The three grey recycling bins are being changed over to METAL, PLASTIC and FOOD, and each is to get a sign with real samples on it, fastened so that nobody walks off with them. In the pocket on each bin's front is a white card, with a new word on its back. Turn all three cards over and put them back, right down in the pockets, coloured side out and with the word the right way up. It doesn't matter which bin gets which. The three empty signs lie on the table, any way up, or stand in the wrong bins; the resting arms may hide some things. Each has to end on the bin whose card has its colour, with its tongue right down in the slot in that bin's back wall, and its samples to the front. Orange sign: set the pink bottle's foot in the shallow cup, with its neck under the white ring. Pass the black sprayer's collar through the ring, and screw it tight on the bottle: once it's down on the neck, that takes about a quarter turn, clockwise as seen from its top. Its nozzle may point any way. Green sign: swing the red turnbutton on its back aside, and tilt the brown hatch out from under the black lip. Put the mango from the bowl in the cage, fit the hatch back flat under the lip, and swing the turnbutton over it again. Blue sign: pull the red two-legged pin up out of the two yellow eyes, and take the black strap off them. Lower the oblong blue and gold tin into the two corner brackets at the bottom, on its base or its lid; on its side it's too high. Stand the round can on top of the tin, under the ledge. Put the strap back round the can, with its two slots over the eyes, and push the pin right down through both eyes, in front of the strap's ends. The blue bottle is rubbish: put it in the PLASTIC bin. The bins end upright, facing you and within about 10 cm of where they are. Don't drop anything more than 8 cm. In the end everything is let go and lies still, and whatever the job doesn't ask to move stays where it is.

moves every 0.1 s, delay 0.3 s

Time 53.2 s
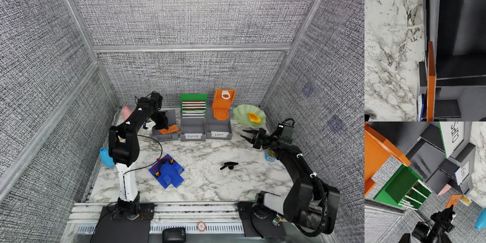C549 R585664374435535567464563432025 L476682395537592515488489599003

L485508487491498501498
L486506488492499501498
L489505488492499501498
L492505487492500501498
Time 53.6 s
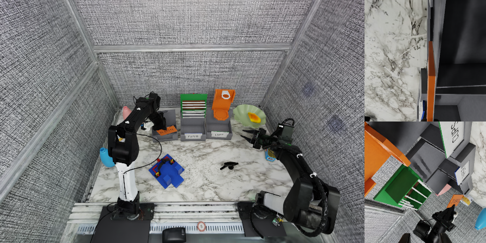C549 R585664374435535567464563432025 L473684395536593512487492599003

L494504487493500501498
L494504487493500501498
L495503487493500501498
L495503487493500501498
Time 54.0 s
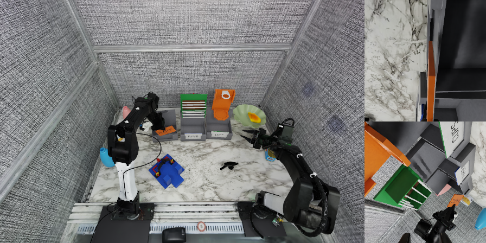C549 R585664374435535567464563432025 L472684395536593512486493599003

L495503489494500501498
L496502492496500500498
L498502495
L500501497
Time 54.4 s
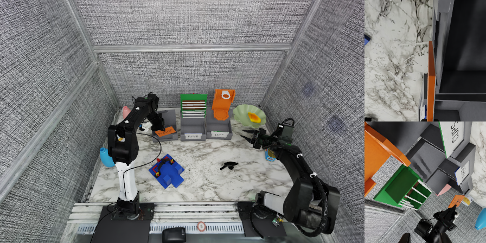C549 R585664374435535567464563432025 L471685393535593508486497599003

L501501498
L501501498
hold
hold
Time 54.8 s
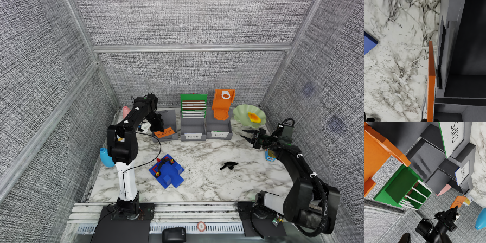C549 R585664374435535567464563432025 L470685392535594507486498599004

hold
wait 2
L500498501
L500498502
L500498502
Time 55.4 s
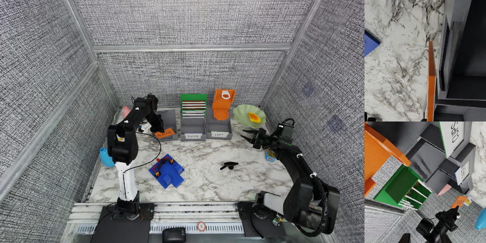C549 R585664374435535567464563432025 L470686391535594505486499599004

L500498501
L500498501
L500498501
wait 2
L501500502
L501503504
L502504506502500500498
L502507506
L502510505
L501511503
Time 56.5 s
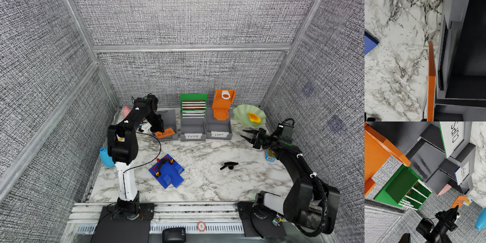C549 R585664374435535567464563432025 L471686392535593507486498599003

L501512501498500500498
L501513501
L501514500
L500514501496500500498
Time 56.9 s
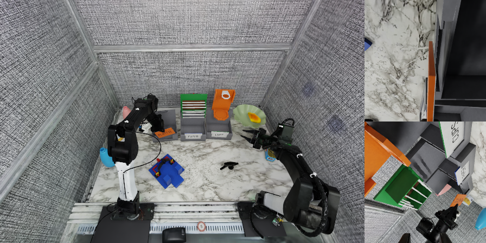C549 R585664374435535567464563432025 L471687393536593509486496599003

L499512502495500501498
L499511506496500501498
L498507508497500501498
L498505507
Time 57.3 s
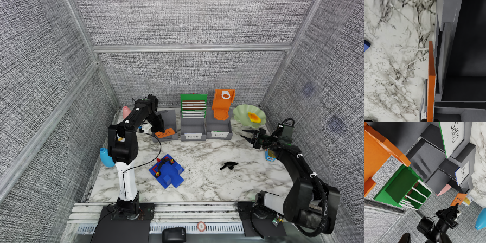C549 R585664374435535567464563432025 L471689393536593507486497599003

L498504507
L498505507
L498506507497500501498
L498506505
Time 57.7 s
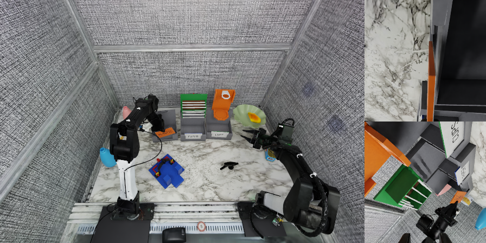C549 R585664374435535567464563432025 L471689396536593507486497599003

L499506504498501500498
L496506503
L493506502
L493506502
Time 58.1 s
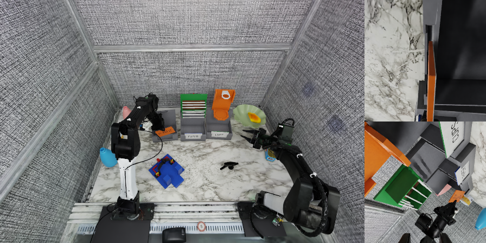C549 R585664374435535567464563432025 L471689397535593506486499599003

L491506502
L490506502
L491506502
L490507501499500502498
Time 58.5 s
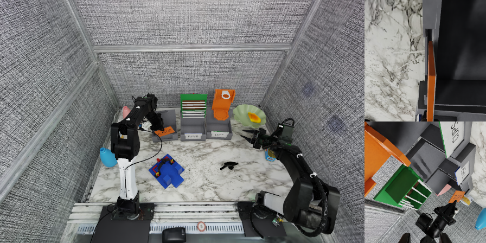C549 R585664374435535567464563432025 L469689397537593506487499599003

L489507501499499503498
L488508500499499504498
L488508500499499504498
L492508500498499507498
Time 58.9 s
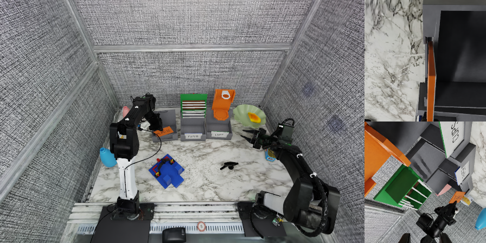C549 R585664374435535567464563432025 L468689397537593505486500599003

L496507500498499511498
L497508500498499513498
L496509501497498516498
L496509502497498517498
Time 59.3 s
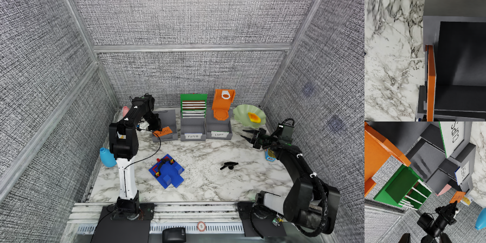C549 R585664374435535567464563432025 L466689397536593505486500599003

L496510503497497517498
L496511503497498516498
L495511503498498514498
L495511503498498514498
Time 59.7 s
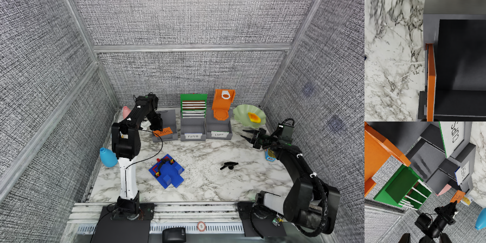C549 R585664374435535567464563432025 L467690397525597504487499599003

L495511503498498514498
L496512504499498514498
L496512504499498514498
L497513505500498512498
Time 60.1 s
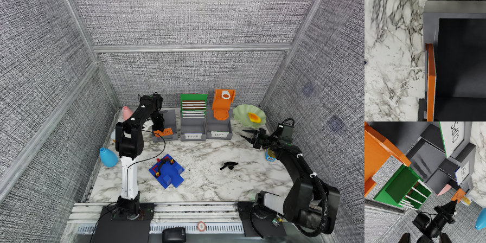C549 R585664374435535567464563432025 L468691397516599503487499599003

L498513507501498510498
L497512507501498508498
L498513506501498507498
L499514505501498508498
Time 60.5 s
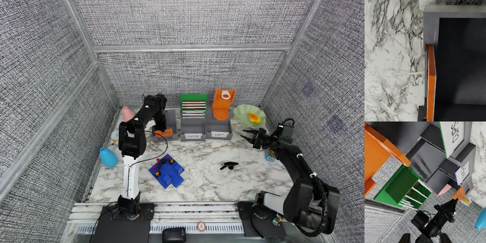C549 R585664374435535567464563432025 L469692397510599503487499599003

L501516505501499508498
L502518505500499508498
L502520505500499506498
L502521505500499504498
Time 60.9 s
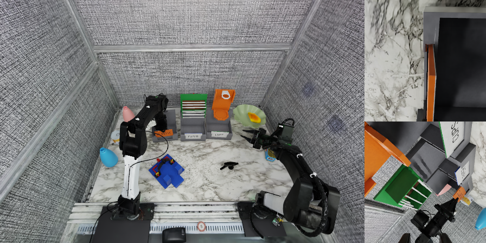C549 R585664374435535567464563432025 L469692397506600503486497599003

L502519504501500503498
L502519503500500503498
L502518501499500503498
L501516500499500504498
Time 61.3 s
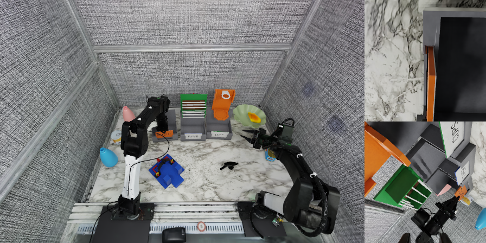C549 R585664374435535567464563432025 L469696397505600503486498599003

L501515500499500504498
L501513500499500504498
L501511500499500503498
L501511500499500503498
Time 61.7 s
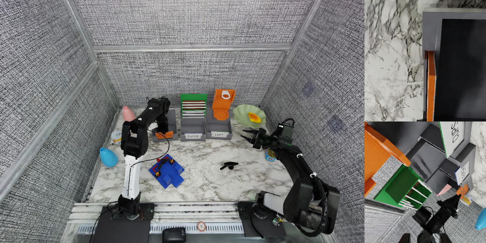C549 R585664374435535567464563432025 L469697397504600503486498599003

L501511500499500503498
L501510500499500503498
L501509500499500503498
L501508500
L500504500
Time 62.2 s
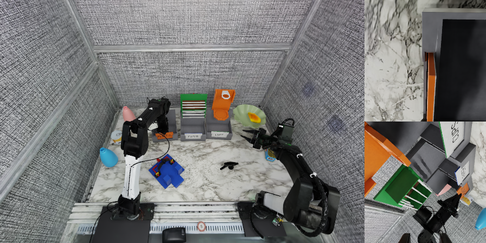C549 R585664374435535567464563432025 L469699397503600503487498599003

hold
hold
hold
hold
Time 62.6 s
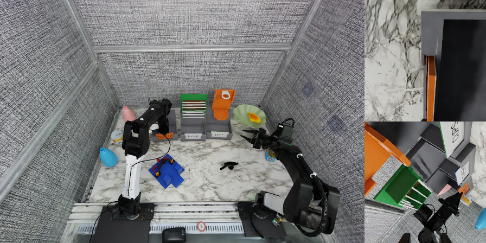C549 R585664374435535567464563432025 L470700397502600502487498599003

hold
L500500500500500500523
L500500500500500500523
L500500499500500500516
L499500498
L498500498
L498499498
L498485498
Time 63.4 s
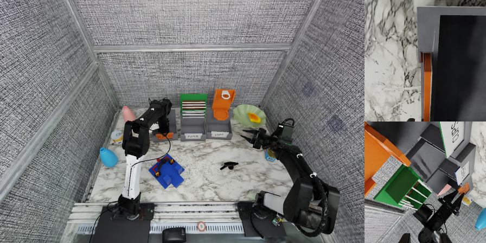C549 R585664374435535567464563432025 L470700397502600503487497599025

L498470498
L487464493499500502535
L475464488500501505535
L469473481498501506519
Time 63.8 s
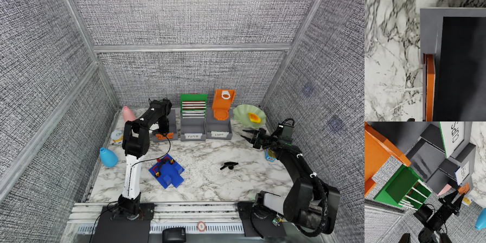C549 R585664374435535567464563432025 L470698397502600502487498599025

L461469478499501507500
L457464479501502507500
L456464477502503508500
L455466477502504508500
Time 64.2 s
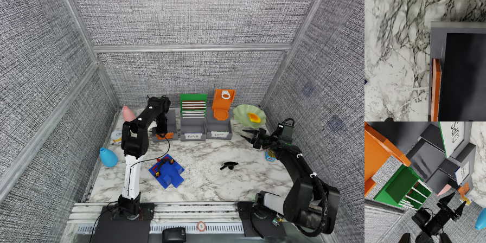C549 R585664374435535567464563432025 L463692393496600500486500599060

L455468477501504509500
L455469478501504509500
L455471477501504509500
L454473475501504509500
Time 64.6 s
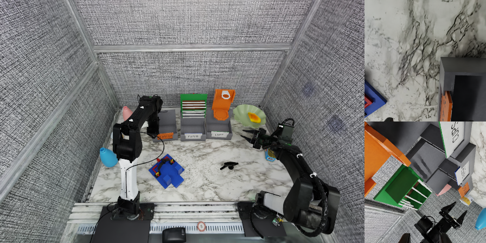C549 R585664374435535567464563432025 L451686388489599500487499599060

L455473475501504509500
L454475476501505510500
L454477476501505510500
L455479476501505510500
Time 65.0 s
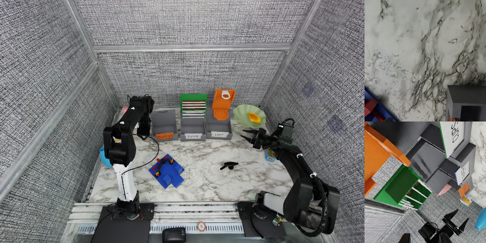C549 R585664374435535567464563432025 L437680381480598499488499599060

L454480478502505510500
L454481480503505511500
L454482481503505511500
L454484481503505511500
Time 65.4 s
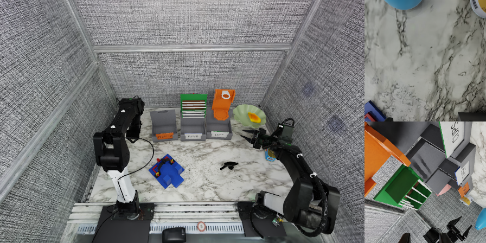C549 R585664374435535567464563432025 L424677373472596497490500600060

L453485482503505511500
L456485483503505511500
L467485490504505509500
L472486493504505509500
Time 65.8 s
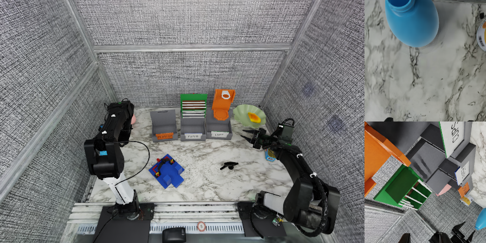C549 R585664374435535567464563432025 L412676367465594497491500600060

L475487494504505508500
L475488492503504507500
L477486493504503507500
L480486495504503506500
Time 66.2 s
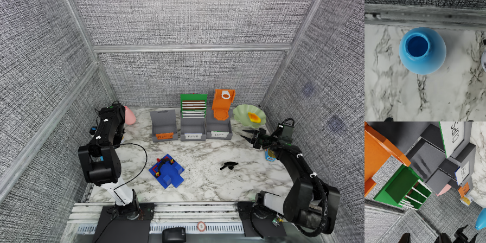C549 R585664374435535567464563432025 L403675362459591497494500600060

L483487496504503506500
L484487496504503505500
L485487496504502505500
L486487496504502505500
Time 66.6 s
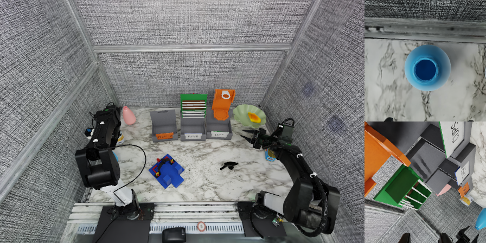C549 R585664374435535567464563432025 L398674360456590498496500600060

L486487496504502506500
L489488497503502505500
L491487499503501504500
L493487500504501504500
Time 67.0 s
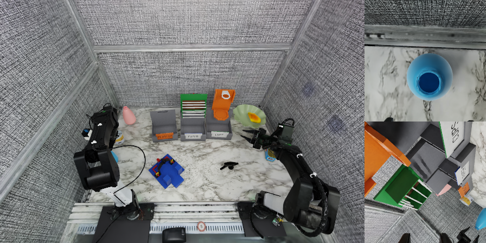C549 R585664374435535567464563432025 L396674359455589499497500600060

L493488500504501504500
L493488500504501503500
L494488500504501503500
L495489499503500503500
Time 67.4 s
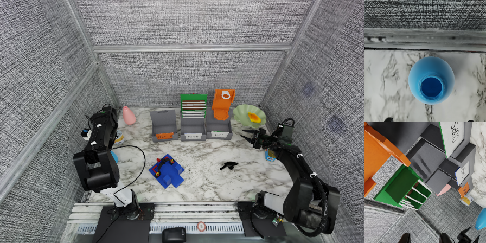C549 R585664374435535567464563432025 L395674359454589499497500600060

L497492500502500502500
L498496501
L499499501
L499499502
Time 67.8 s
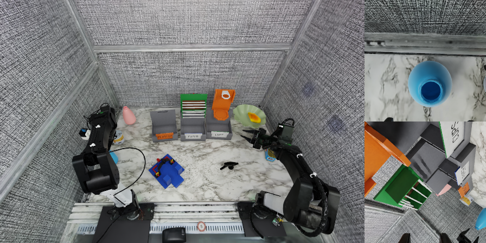C549 R585664374435535567464563432025 L394671359452588501498497600060

L500499502
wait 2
L496506501
L491514501
L492514500
L493520499
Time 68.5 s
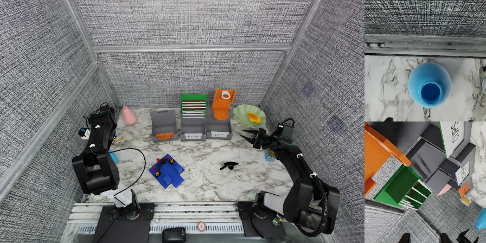C549 R585664374435535567464563432025 L393671359451587502498496600060

L495520500
L495522500
L497518500
L498517501
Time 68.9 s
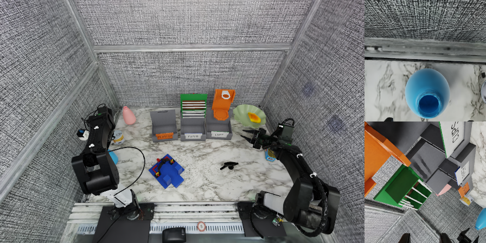C549 R585664374435535567464563432025 L389674359450587503497495600060

L498518500
L498520499497501498500
L498521498497501498500
L498521499497501498500
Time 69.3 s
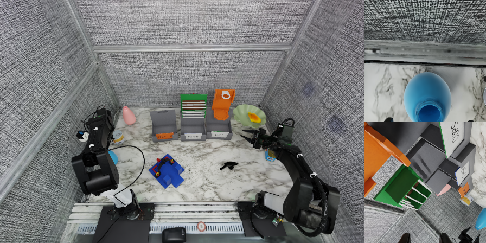C549 R585664374435535567464563432025 L388676359450587503497495600060

L498520499497501498500
L500517500497501498500
L501514499497501497500
L503513498497501497500
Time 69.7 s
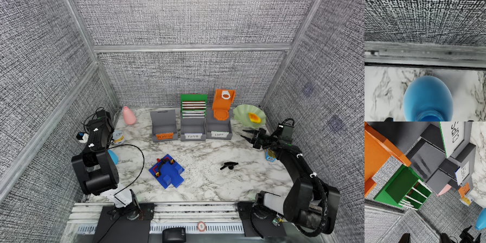C549 R585664374435535567464563432025 L387678359450586503497495600060

L503513498497501497500
L503513498497501497500
L503511498497501497500
L503508499
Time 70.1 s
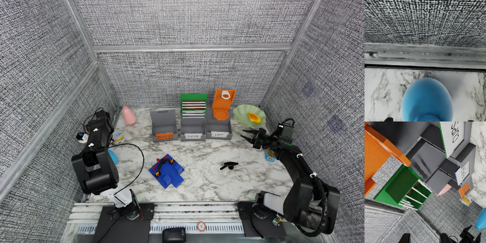C549 R585664374435535567464563432025 L386679359450586503497495600060

L502504500
L502502500
hold
L501500500500500500460
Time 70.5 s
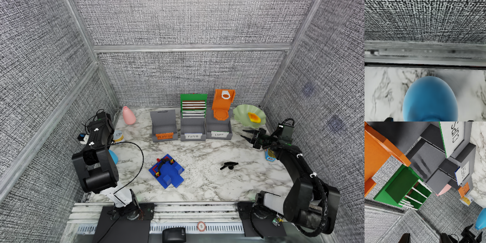C549 R585664374435535567464563432025 L387681359451587501498498600060

L500500500500500500460
L500500500500500500460
L501501499500500500475
L501501499500500500476
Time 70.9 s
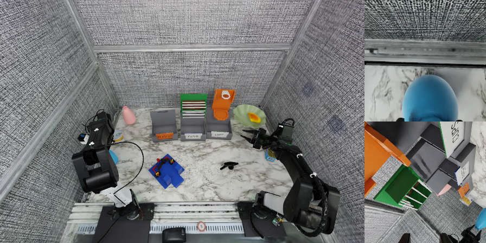C549 R585664374435535567464563432025 L387681359451587502498496600025

L501501499500500499476
L501501499500500500476
L501501499
L501501499
L501501499
L501501499
L501501499
L501501499
L501501499
L501501499
L501491499
L501480498
L504470501500500498490
L506462504501500498490
L515465515503501493490
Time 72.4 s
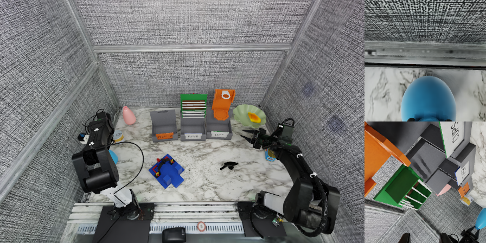C549 R585664374435535567464563432025 L387680359452588501498497600025

L526475521503502487490
L529486520502502485490
L534488522502501483490
L536487522503501481490
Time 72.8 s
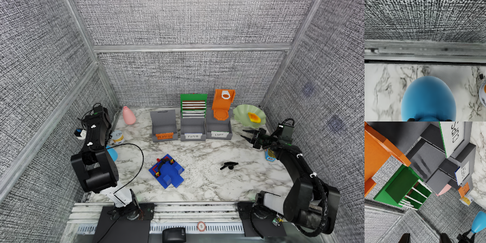C549 R585664374435535567464563432025 L390671364459591505500494600025

L533486522504500483490
L535485522504501482490
L538485523504501481490
L535486522503501483490
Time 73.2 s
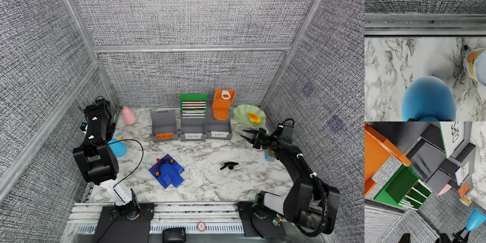C549 R585664374435535567464563432025 L400670372475597508501492600025

L537487523504501481490
L539488523503501480490
L535489521503501482490
L538490523504501481490
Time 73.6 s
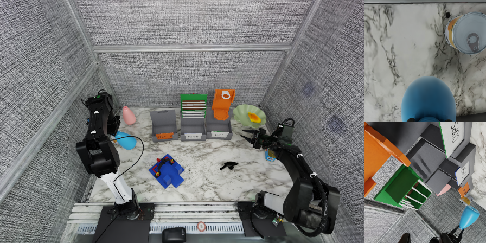C549 R585664374435535567464563432025 L408668379490599511501489599025

L541491523504501479490
L536491521504501481490
L538493524504501480490
L540494525504501479490
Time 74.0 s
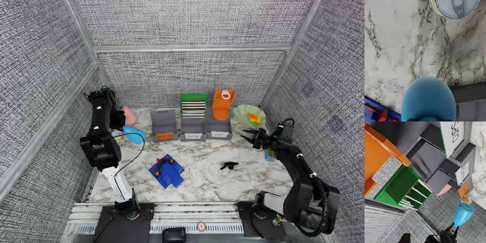C549 R585664374435535567464563432025 L419667387511598515501485599025

L536494523504501482490
L539495525504502481490
L540495527504502479490
L536494525505501481490
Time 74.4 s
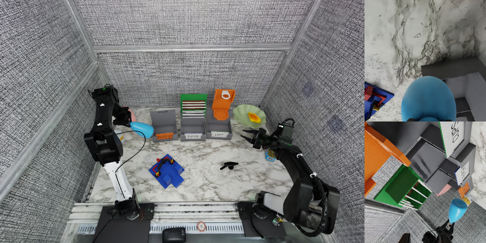C549 R585664374435535567464563432025 L427668394526595517500482598025

L538495526505501480490
L541494528505501478490
L533493524505501483490
L530493524505501484490
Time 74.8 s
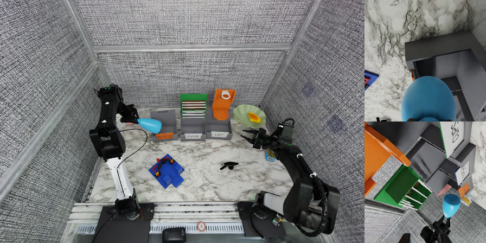C549 R585664374435535567464563432025 L437669400542589518498481598025

L528491521505501485490
L528491523506501485490
L529493522506501485490
L523493516505501488490
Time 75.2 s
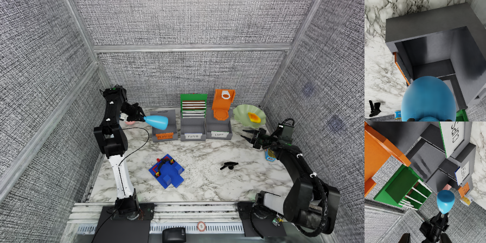C549 R585664374435535567464563432025 L445671407555581520496479598025

L517498512504500491490
L512503508502500493490
L510506506501500495490
L509502506503500496490
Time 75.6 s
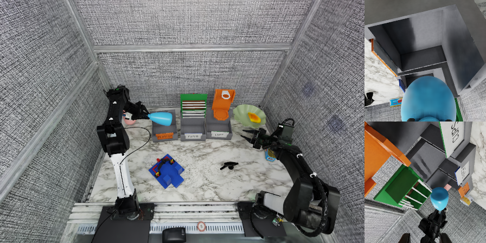C549 R585664374435535567464563432025 L451672411563574522495476597025

L508501505503500497490
L508500504503500497490
L508495504504500497490
L508493504504501497490
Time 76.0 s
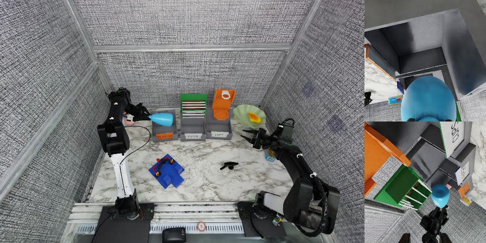C549 R585664374435535567464563432025 L451678412565574520494478597025

L508489504504501497490
L508486504505501498490
L508486503504501498490
L508486502504501498490
